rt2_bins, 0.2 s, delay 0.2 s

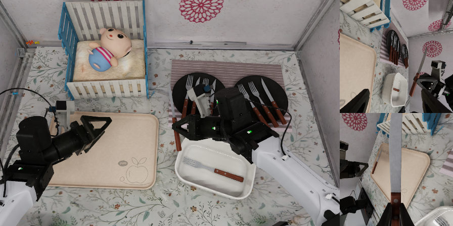R 308 -44 182, 28 78 -55, 37 -62 -69, 13. L 304 167 183, 60 -71 -36, 3 -43 90, 74. Camera 5 0 858, 45 -3 -89, -1 -100 3

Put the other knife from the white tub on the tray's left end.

0 129 134 136 153 143 129 255 115 115 138 108 132 111 20
